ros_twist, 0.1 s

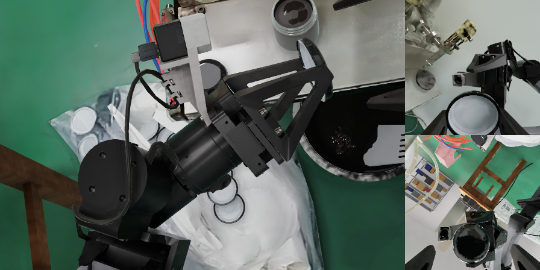R 223 -90 553, 25 88 -40, -80 -5 -60, 90. L 220 -35 557, 31 -95 9, -60 -13 79, 59. Camera 18 -5 1013, 36 15 -92, -24 -94 -25

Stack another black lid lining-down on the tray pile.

right_twist: {linear: {x: -0.002, y: 0.029, z: 0.005}, angular: {x: -0.02, y: -0.06, z: 0.03}}
right_gripper: {position: 0.090}
left_twist: {linear: {x: -0.001, y: -0.001, z: 0.021}, angular: {x: -0.04, y: -0.06, z: 0.03}}
left_gripper: {position: 0.052}
